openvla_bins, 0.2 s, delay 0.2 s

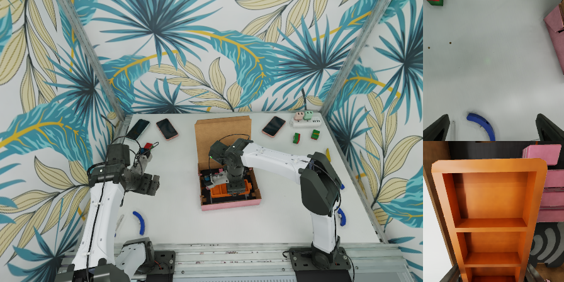R 87 186 838, 2 63 78, -11 -77 63, 57. L -242 153 762, 12 25 96, 97 17 -16, 91. Camera 859, -2 -62 -78

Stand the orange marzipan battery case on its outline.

128 128 129 128 128 128 137 128 128 128 128 128 128 249
